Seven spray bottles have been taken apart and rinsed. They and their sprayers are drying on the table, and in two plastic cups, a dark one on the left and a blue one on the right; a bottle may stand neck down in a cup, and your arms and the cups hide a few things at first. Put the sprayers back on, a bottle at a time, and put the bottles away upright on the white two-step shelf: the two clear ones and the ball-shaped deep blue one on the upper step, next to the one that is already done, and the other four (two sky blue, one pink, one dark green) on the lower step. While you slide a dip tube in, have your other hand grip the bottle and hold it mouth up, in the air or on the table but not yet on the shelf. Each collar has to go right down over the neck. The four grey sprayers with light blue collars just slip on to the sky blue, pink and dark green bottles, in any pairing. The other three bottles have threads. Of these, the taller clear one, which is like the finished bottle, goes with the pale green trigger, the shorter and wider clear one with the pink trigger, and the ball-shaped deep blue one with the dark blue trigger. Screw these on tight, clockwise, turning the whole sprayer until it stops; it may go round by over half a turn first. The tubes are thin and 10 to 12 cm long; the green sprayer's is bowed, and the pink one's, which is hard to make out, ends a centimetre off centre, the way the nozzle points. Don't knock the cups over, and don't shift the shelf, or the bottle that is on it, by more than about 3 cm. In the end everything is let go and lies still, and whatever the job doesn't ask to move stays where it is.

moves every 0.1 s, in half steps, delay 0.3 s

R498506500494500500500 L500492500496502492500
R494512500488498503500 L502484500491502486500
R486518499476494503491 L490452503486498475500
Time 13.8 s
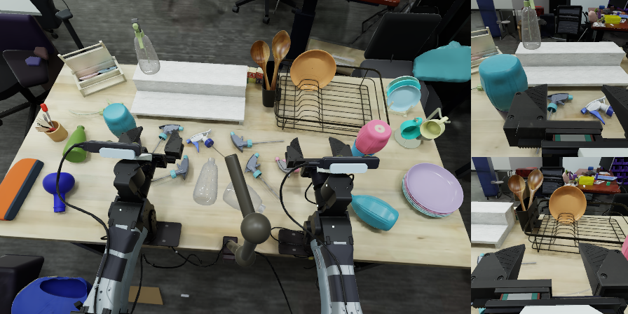C561 R560667360500505600600498500093 L443667369509504599600501491093

R480514497470492506491 L476414505486492467500
R470502498464488506484 L453380517483484455500
R462502498458486504489 L444370527481480445500
R454504501452484503482 L428386536476474433500
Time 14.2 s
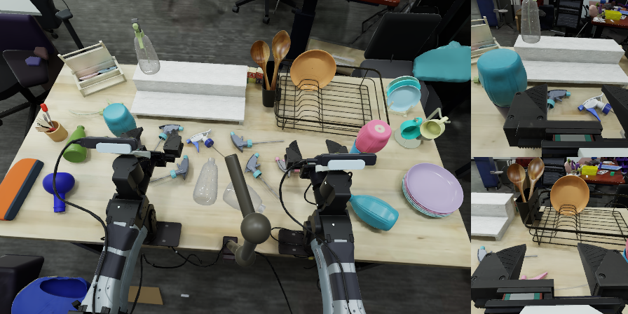C561 R559671360498514599600498502087 L442665369508511599599493493093

R448506503450482501488 L420404541471472424500
R448504505450482499484 L406438536471468416500
R450502507452484497490 L400460532471466408500
R446500507454484495488 L399492516474464403500
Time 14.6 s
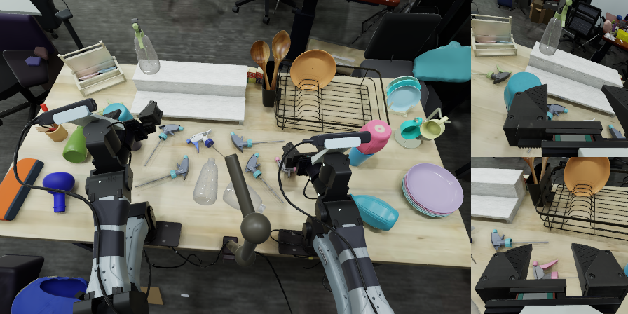C561 R554672360490534594600501510068 L431646374497518598596472508093

R442502509453484493493 L402510506478464401500
R441504512453484491495 L409530489482460401500
R441506514455484489500 L415532479486458403500
R437510514457484486500 L422540471490456404500
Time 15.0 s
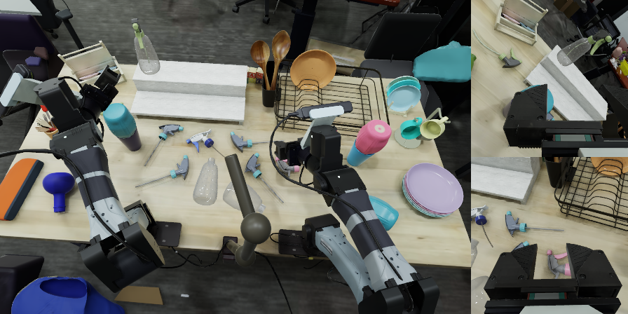C561 R544673363481558579598503521050 L410637381485537592571439536093

R435510514459484484500 L424546462492454406500
R429512516461484482500 L431554452494452406500
R427518516463486478500 L435554446497450408500
R425524514465486476500 L440558437499446410500
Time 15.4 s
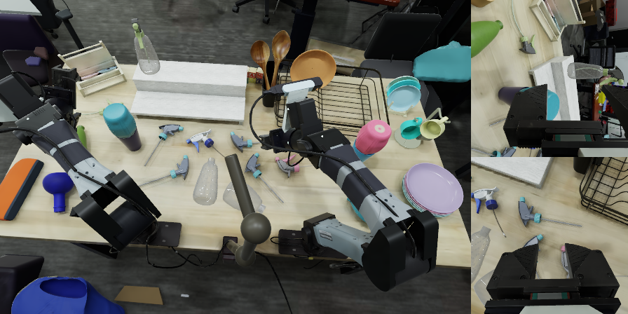C561 R531676367477579557594504533045 L388645378483555582517420557093

R425528514466486474500 L446562433501446410500
R425534514468486474500 L454566427503442412500
R425538514472486472500 L457570422503440412500
R422544511474484469500 L467574416503438414500
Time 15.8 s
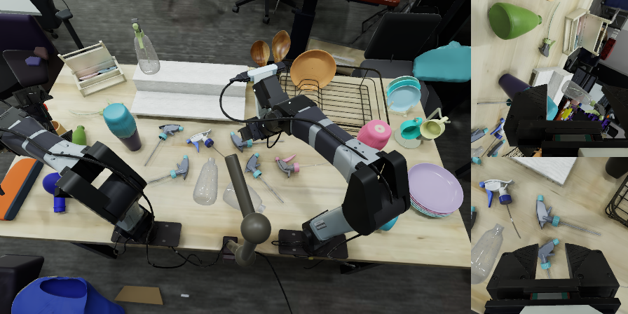C561 R516679372479589540590502543045 L374656368486565575464426557093

R420548509476484469500 L473580411505436414500
R422552507480484469500 L482590401503434416500
R426554504484486471500 L492602394501432416500
R442550499488488475500 L508602401502440424500
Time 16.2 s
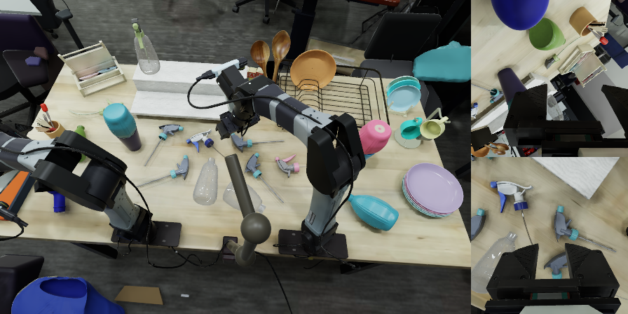C561 R502684377485595528586498551045 L365668355488570570425447540093

R454544497491490479500 L517596413502448432500
R468530498493494486500 L523568441503466452500
R472520502496496492500 L522548463504480466500
R488512499498498494500 L525526484503490478500
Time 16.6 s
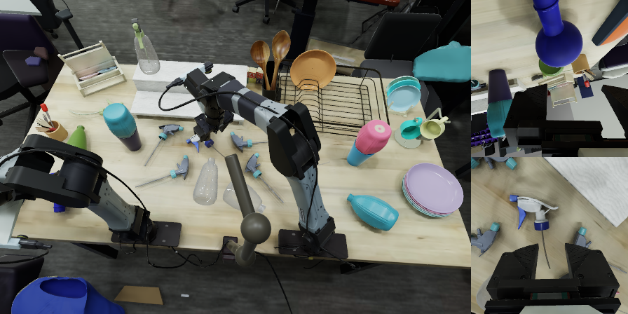C561 R483694381493598520580493560045 L358684336489575566402482505093

R500508494496500494500 L524516495503496484500
R505508490496500492500 L526512498503498486500
R508508492496500492500 L524510499503498486500
R508508492496500492500 L524510499503498486500
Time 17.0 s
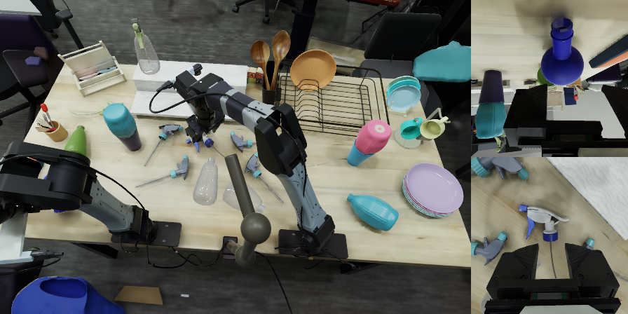C561 R478696382494598520578492562045 L358690329491575565400493494093

R507510490496500492500 L522508499503498486500
R508510492496500492500 L522508501503498486500
R508508492498500494500 L518506503503500488500
R506502498 L514502503504500492500
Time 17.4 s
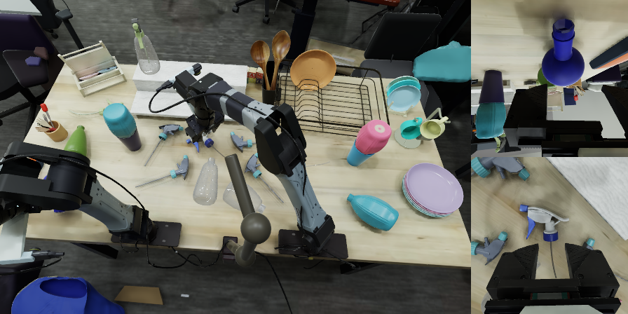C561 R478696382494598520578492562045 L358691329491575565400494493093

R504500500 L508500504
L502496504
L500496502
hold
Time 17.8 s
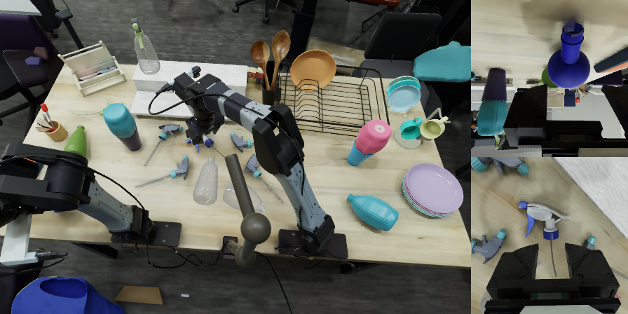C561 R478697381497598518577491563045 L361692329495576565400500492093

hold
hold
R500506500 L476508501496490506500
R502512500 L456516501492480508500
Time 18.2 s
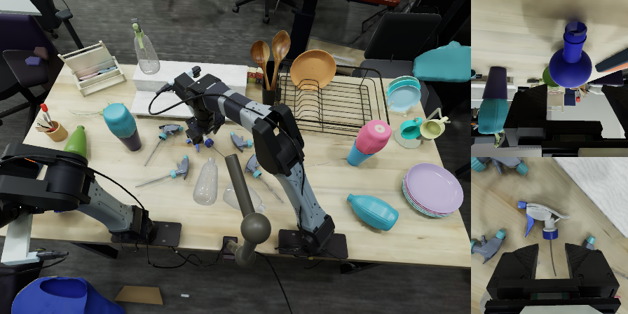C561 R479697381497598518577491563045 L361692329496575566400501492093

R502526500502500502500 L457528517494478508500
R502538500 L462534528494480508500
R500542504 L473538544496488508500
R493534512506500508500 L475536546497494510500
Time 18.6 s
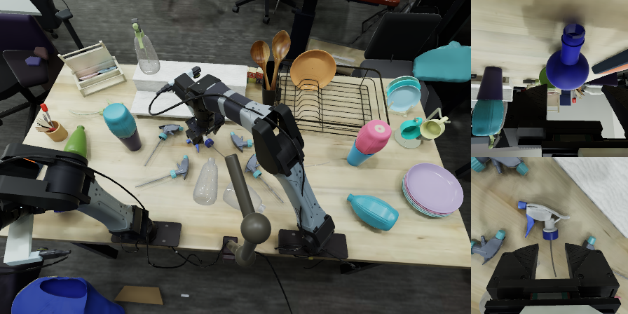C561 R479698381497598518577491563045 L359694329492575566401501487093

R489532519506500508500 L474532540497496510500
R491532519506500508500 L478536535496498508500
R491526519504500506500 L484534529496498506500
R495530514 L489532525496500506500
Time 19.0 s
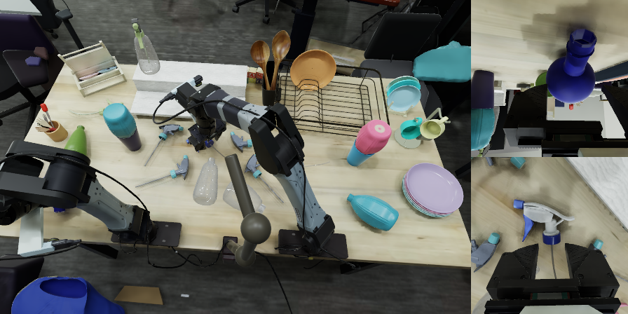C561 R480706380498598517577490563045 L359700336490575566401502483093

R496526508 L497522518496502504500
R500526506 L505518512496504502500
R504522504 L502514508
R504518502 L500510504
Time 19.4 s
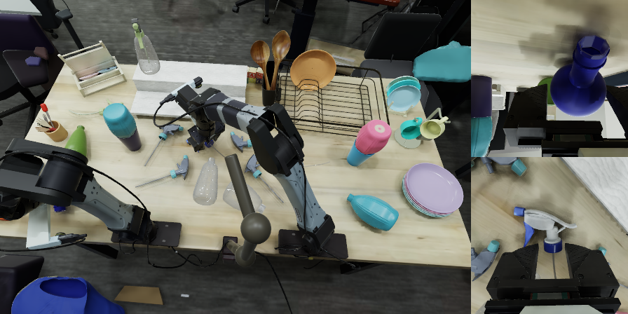C561 R478709382496598520578491562045 L360705341491575566401503484093

R506518502 L496508504
R506518500 L494506504
R506518500 L494506504
R506516500 L494506504
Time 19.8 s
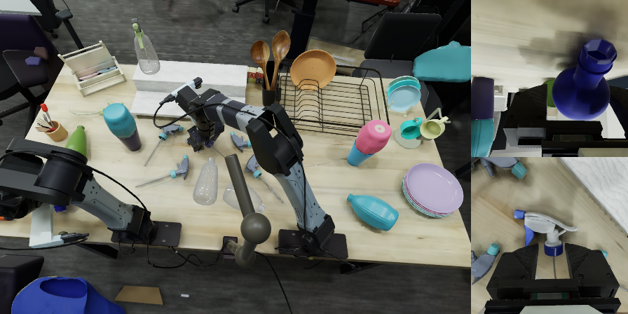C561 R478709382495598520578491562045 L361706341492575566401503485093

R504510502 L494506502
L494506498
L496504498
R498498498
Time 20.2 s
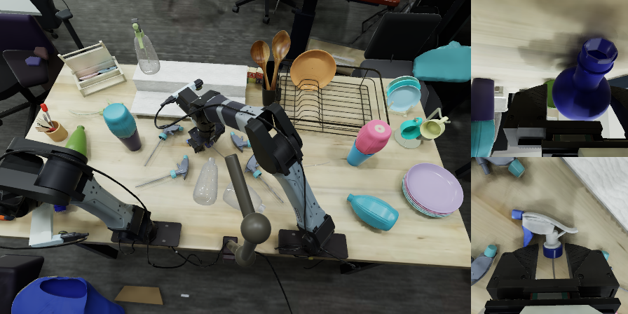C561 R478711382496598520578491562045 L361706342492575566401502485093

R498498498
R498498498
R498498498
hold
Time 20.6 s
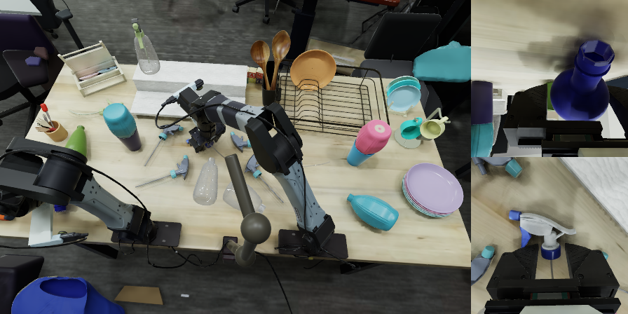C561 R479712382496598520578491562045 L360707342491576565401501485093

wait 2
R500498498500500500460 L500498500500502498460
R500498498500500500460 L500498500500502498460
R500498498500500500467 L500498500500502500460
R500498500500500500467 L500498500500500500460
R500498500500500500467 L500498500500500500460
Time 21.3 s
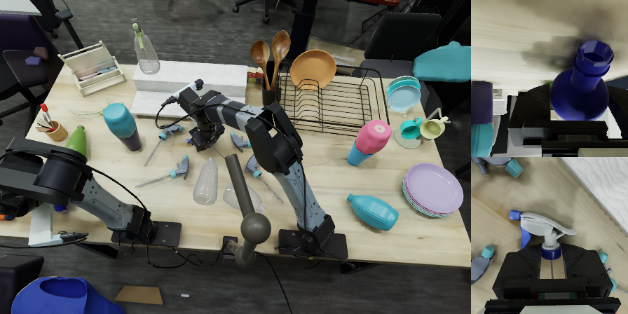C561 R479712382496598519577491563033 L360707342491576565401501485084

R504498494498500498490 L510496497500500494490
R507496490496500496490 L518494497499500490490
R507488488496498498490 L528476498498510492490
R503478486494496500490 L534460500496518498490
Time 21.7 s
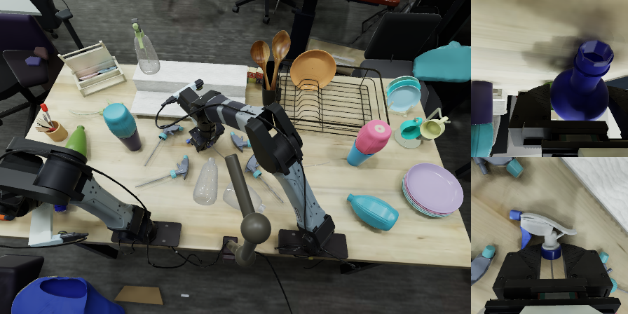C561 R478712382496598519577491563033 L360707342491576565401502485084

R488454493499492510490 L545424507497534512490
R474430500503488520490 L555392515499548524490
R462394504508484534490 L572360526504564538490
R455362513515482547490 L586348533507576546490
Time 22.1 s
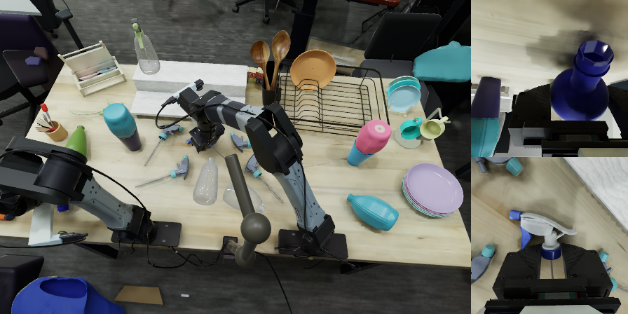C561 R479712382496598518577491563033 L364705342499577564401507490084

R455332515522482561490 L608352536511584549490
R457322513526480569490 L620360537515588549490
R460322504526480573490 L628372535519590549490
R460322498526478575490 L630380532521590551490
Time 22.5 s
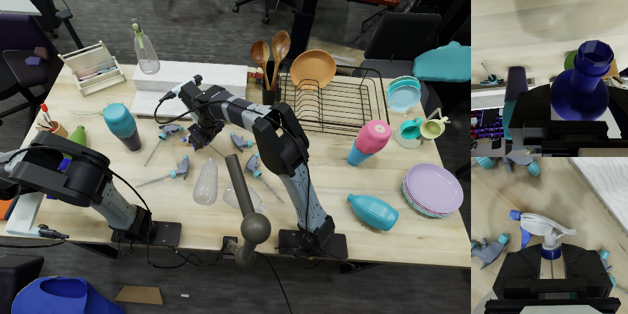C561 R476702380483597517573501568033 L372686346504577563403488521084

R464322496527482579490 L630390530525590553490
R468318496527484581490 L626398529529590554490
R474312494527484583490 L620410527533590556490
R476306495529484582490 L612420527537588556490
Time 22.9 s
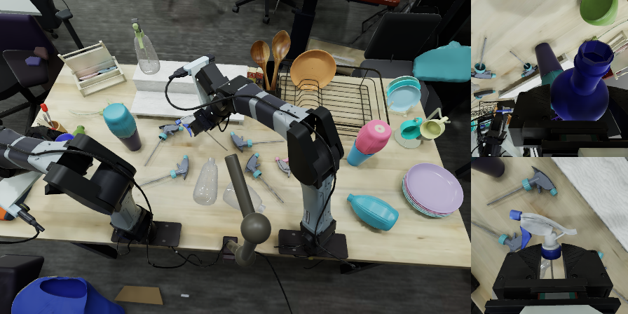C561 R474680380453585523566516573033 L389667352514575564427464558084

R479304491533482580490 L600430530542586560490
R485302487535480578490 L588436535546586563490
R493302482537476576490 L578444539552584567490
R499302478540474572490 L575450542556584567490
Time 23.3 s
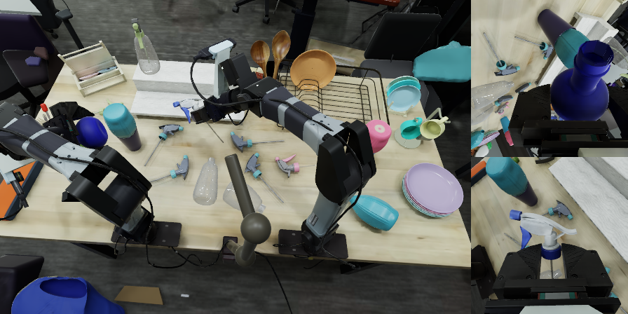C561 R473660379427562528555530578033 L407655357526572565471442576084

R506304472544474568490 L571458544558582567490
R510306463548472563490 L569466546560582565490
R517310451551470557490 L569478548562580562490
R523312445555470553490 L567484550566578558490
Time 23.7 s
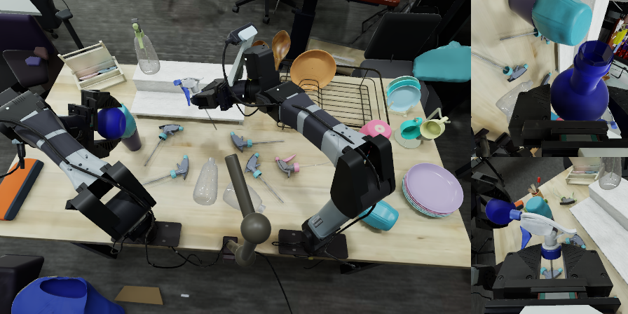C561 R474639378410533528539535585033 L422650362537568564521428566084

R528326436557472547490 L569488552570578558490
R532342430557474543490 L569486554574576558490
R532372432552478533490 L575486556579576555490
R530396438548482527490 L578486558583574553490
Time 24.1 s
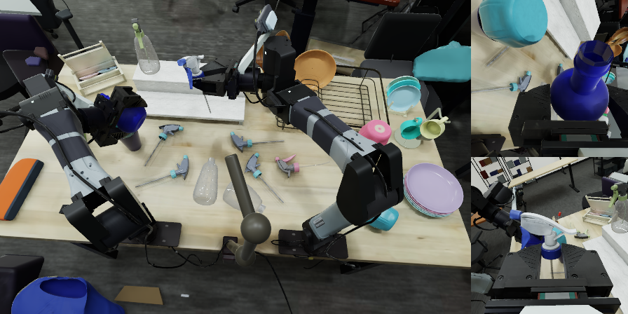C561 R476619375402505521521526594033 L435650368547565560560427532084

R525422450539488520490 L583486555587572551490
R522442463531494516490 L587482555593570549490
R517460477521500511490 L595480548597568544490
R515472487512502507490 L599476544603564540490
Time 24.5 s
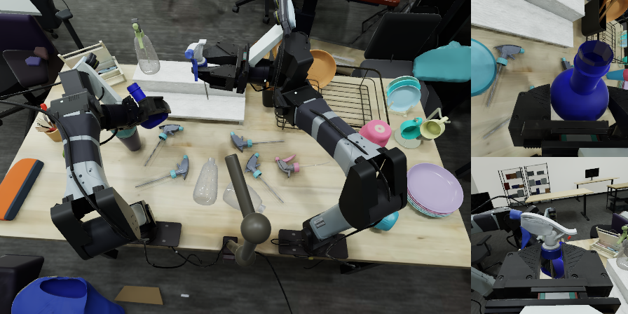C561 R479605369401488509508509599033 L449653373557560556578440484083

R513476489508504506490 L606474534604562534490
R511476489508504506490 L612470523606560528490
R511476487508502506490 L603468508595552518490
R511470487508502506490 L592468499585546511490
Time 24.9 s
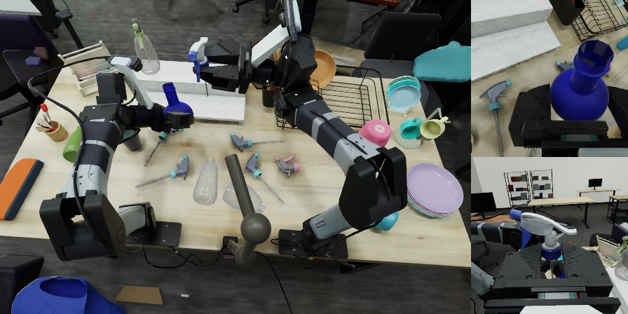C561 R480603367401484507506503600033 L467658375569553550571465439083

R511470487508502506490 L566472490560532502490
R511470487508502506490 L547478487538522498490
R511470487508502506490 L524472497528510496490
R509472489508502506490 L510466505524504495490
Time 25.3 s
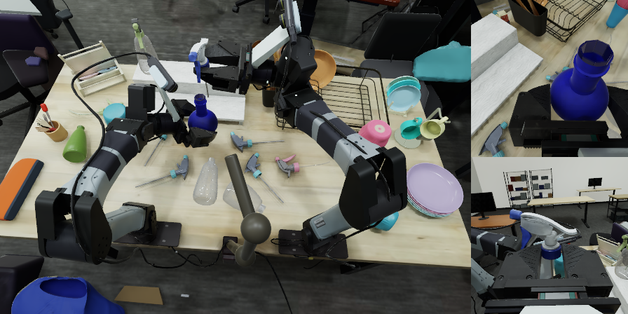C561 R480604367401485507506504600033 L485662371579545541549493413083

R506480492506502504490 L505464510526502494490
R502490498 L503464512524502495490
L503464510524502495490
R500502506 L503464510524502497490
